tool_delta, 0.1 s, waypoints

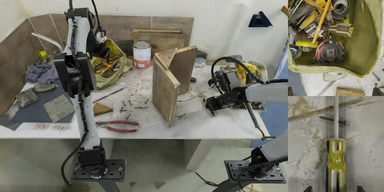R 332 691 518, -13 89 43, 96 0 29, 49. L -224 522 676, 7 97 24, 96 0 -28, 86. Camera 724, -1 77 64, 100 1 0

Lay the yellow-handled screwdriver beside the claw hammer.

R504500520500501501499 L499501500500500499501
